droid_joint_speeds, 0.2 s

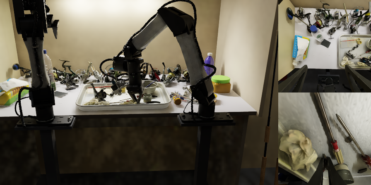R joints 54 113 71 -54 1 -22, 192 -48 16, -3 -8 -100, 97 -24 -1, 11. L joints 14 78 97 -84 6 10, 274 358 306, 43 -1 -90, 3 -100 2, 94. Camera -938 -5 470, 94 -4 -34, -5 -100 0

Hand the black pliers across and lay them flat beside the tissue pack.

[0.00, 0.00, 0.00, 0.00, 0.00, 0.00, 1.00, 0.00, 0.00, 0.00, 0.00, 0.00, 0.00, 0.00]
